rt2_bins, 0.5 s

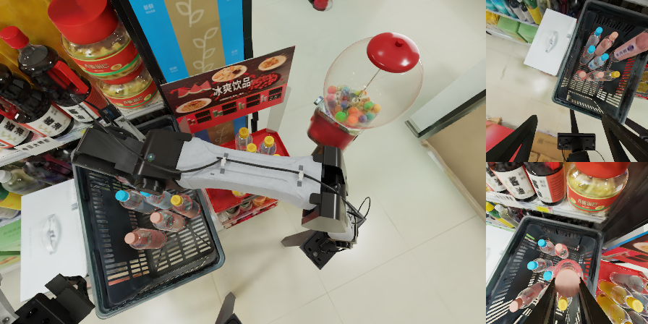R 455 38 355, 68 0 -73, -3 -100 -2, 28. L 276 280 424, 44 2 -90, 3 -100 0, 92. Camera 140 3 830, 28 -24 -93, -66 -75 0

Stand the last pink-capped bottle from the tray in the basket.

0 138 130 82 128 128 112 222 128 128 128 128 128 128 0
